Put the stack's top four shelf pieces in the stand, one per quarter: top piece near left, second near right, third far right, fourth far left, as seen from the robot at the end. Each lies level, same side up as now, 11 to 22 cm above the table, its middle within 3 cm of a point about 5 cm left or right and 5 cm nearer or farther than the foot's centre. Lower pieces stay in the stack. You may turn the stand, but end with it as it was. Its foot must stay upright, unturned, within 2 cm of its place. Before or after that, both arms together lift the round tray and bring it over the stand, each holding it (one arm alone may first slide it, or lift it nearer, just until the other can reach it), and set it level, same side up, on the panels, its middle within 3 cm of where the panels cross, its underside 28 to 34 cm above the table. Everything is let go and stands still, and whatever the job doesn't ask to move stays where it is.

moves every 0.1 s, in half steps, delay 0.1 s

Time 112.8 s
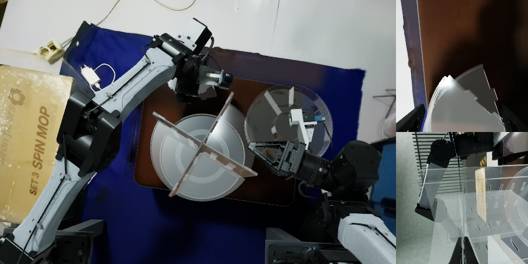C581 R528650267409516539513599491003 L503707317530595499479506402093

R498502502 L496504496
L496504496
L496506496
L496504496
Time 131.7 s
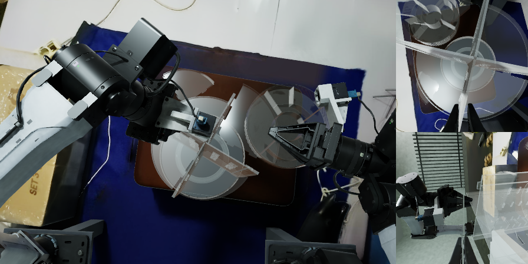C581 R532624270408518534515598491003 L492640275541590489468503405022

R502506500 L488514495492502505523
R502504500 L488514497492502505500
L488514497492502505500
L490512497494502504500
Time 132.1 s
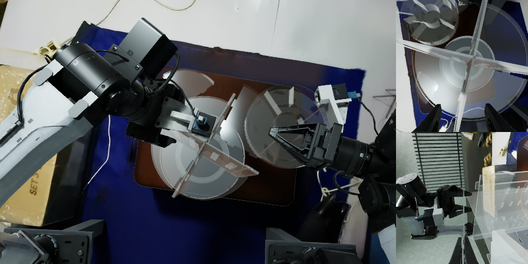C581 R532625270408518534515598490003 L492640275540591488468502405054

L492510495494502502500
L492508495494502502500
L482506501494500502500
L469502508494500504500
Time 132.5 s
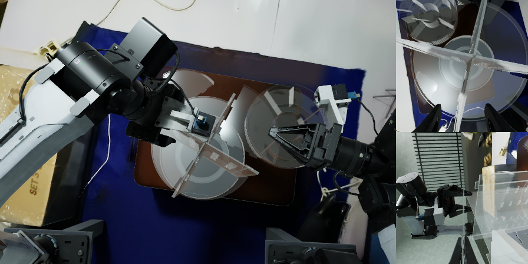C581 R532625270408518534515598490003 L491640275540591487467502406054

L446496518494500504500
L436492521
L441492515
L447492508496506502500
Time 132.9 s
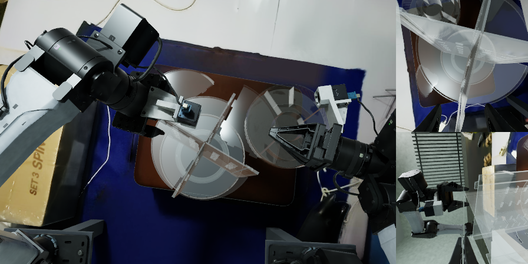C581 R532625270408518534515598489003 L485640279540591488470501405054

L458490501496506502500
L462488501496506500500
L466488499496504500500
L470490498496504500500
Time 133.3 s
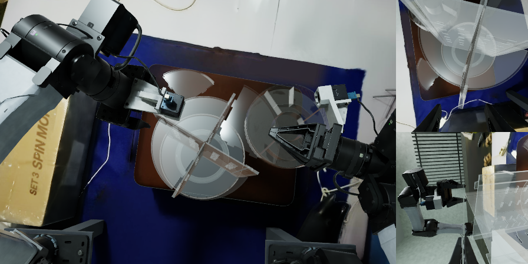C581 R532625270408518534515598489003 L479639282540591488469500405054

L476490494496504500500
L478490494
L478490496
L476490496
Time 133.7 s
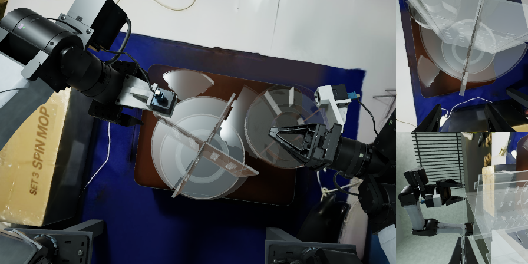C581 R532625270408518534515598489003 L476638283540591487468501405054

L480490496
L485494493
L489496489494502500500
L491498487494502502500
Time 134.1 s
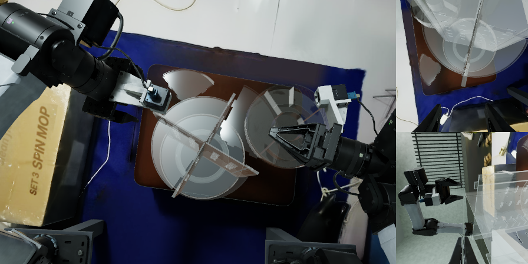C581 R532625270408518534515598489003 L474637284540591488468501405054

L493498489494502502500
L493498489
L493500489
L493502489494502502500
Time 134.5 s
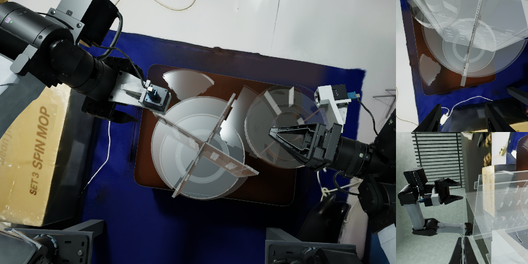C581 R532625270408518534515598489003 L474636284540591488468501405054

L493502489494502502500
L493502489494502502500
L493502489
L493502489
L493502491
L494502494
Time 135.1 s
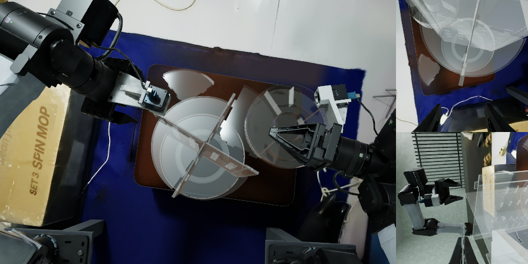C581 R532625270408518534515598489003 L474637283539591487467501406054

L494502494
L494502494
L494502494
L494502494
L494502494
L496502496
L496502496
hold
